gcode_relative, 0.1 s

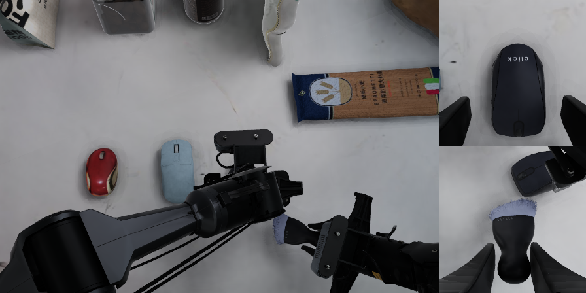R 168 -152 74, 30 57 -76, 95 -28 17, 28. L 252 -44 51, 27 4 -96, 7 -100 -2, 77. Camera 20 -10 987, 31 1 -95, 3 -100 0

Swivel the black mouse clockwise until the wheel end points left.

T1 G91 G1 X0.0 Y0.0 Z0.0 A0.0 B0.0 C0.0 S0.0
T2 G91 G1 X0.2 Y0.2 Z-5.2 A-0.1 B-0.1 C-0.1 S78.0
